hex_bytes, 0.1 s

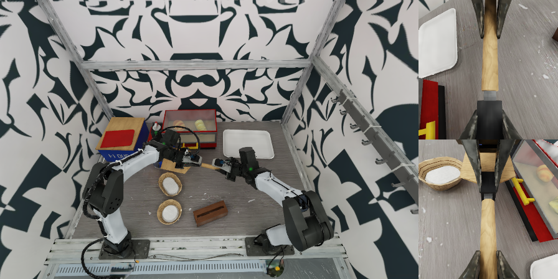R 44 758 436, -76 53 38, 23 -33 92, 19. L -67 759 464, 74 67 7, -22 33 -92, 24. Camera 884, 0 78 63, 100 0 0

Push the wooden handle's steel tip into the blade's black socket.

8127FF81A800800800FFF7FD7FC7FE800800800FFF
